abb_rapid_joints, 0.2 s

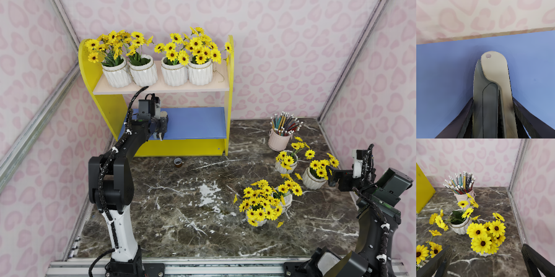R joints -43 56 38 -14 -40 -21, 295 -426 218, 91 4 -42, 3 -100 -2, 94. L joints -4 116 97 -23 0 1, 568 269 175, 73 -5 -68, -7 -100 0, 44. Camera -113 44 881, 64 1 -77, 0 -100 -1
T_ROB_R: MoveAbsJ [-43.1,56.2,37.9,-13.9,-39.9,-21.3], vmax, fine, tool0;
T_ROB_R: g_MoveTo 93.8;
T_ROB_L: MoveAbsJ [-4.0,115.8,97.1,-23.3,0.0,0.9], vmax, fine, tool0;
T_ROB_L: g_MoveTo 44.3;

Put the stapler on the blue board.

T_ROB_R: g_MoveTo 94.2;
T_ROB_L: MoveAbsJ [-4.1,119.6,101.9,-22.0,-0.2,0.2], vmax, fine, tool0;
T_ROB_L: g_MoveTo 15.2;
